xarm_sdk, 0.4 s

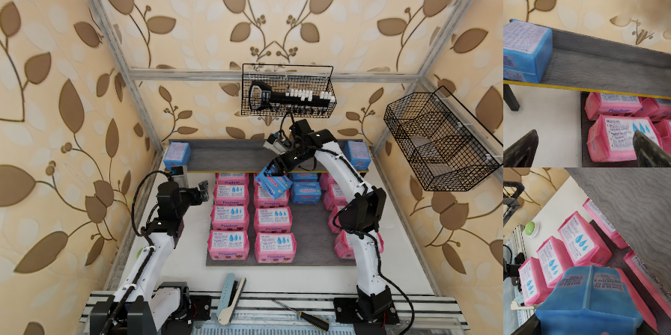R 416 6 218, -2 74 -68, 75 -44 -50, 59. L 357 285 210, 92 -13 -37, -5 -97 23, 92. Camera -123 69 882, 64 1 -77, 1 -100 0
right.set_servo_cartesian([416.3, 6.2, 218.1, -143.5, -32.7, 37.9])
right.set_gripper_position(542)
left.set_servo_cartesian([356.9, 285.2, 210.5, 148.6, -64.1, 25.9])
left.set_gripper_position(841)

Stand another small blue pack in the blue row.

right.set_servo_cartesian([370.6, -66.2, 208.5, -157.5, -27.2, 58.0])
right.set_gripper_position(168)
left.set_servo_cartesian([373.2, 323.0, 199.6, 147.3, -74.2, 27.1])
left.set_gripper_position(849)
